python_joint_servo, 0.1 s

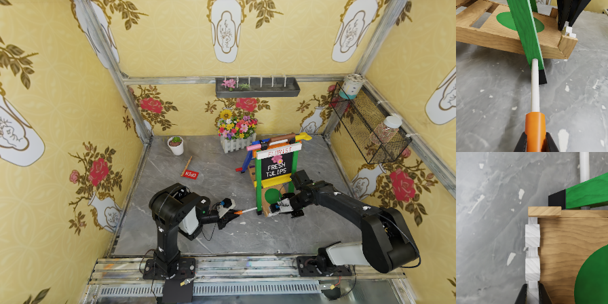R joints 17 78 42 -42 -23 -87, 208 -167 64, 4 44 -90, 96 24 16, 10. L joints -35 111 14 74 41 11, 209 34 42, 22 -92 -32, -96 -25 8, 16. Camera -140 64 889, 65 0 -76, -1 -100 -1
right.servo_j([0.289, 1.367, 0.726, -0.726, -0.407, -1.511])
right.gripper.move(0.010)
left.servo_j([-0.613, 1.945, 0.237, 1.296, 0.718, 0.193])
left.gripper.move(0.016)

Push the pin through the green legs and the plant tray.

right.gripper.move(0.008)
left.servo_j([-0.609, 1.940, 0.239, 1.308, 0.731, 0.191])
left.gripper.move(0.014)
